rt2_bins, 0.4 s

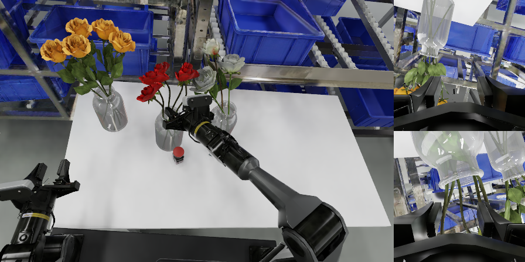R 395 17 235, 71 54 -45, -47 84 28, 47. L 189 325 210, 96 13 -24, -18 96 -22, 48. Camera -2 15 845, 48 -9 -88, 5 -99 13

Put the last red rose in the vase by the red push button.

0 73 90 164 138 122 127 113 128 128 128 128 128 128 111
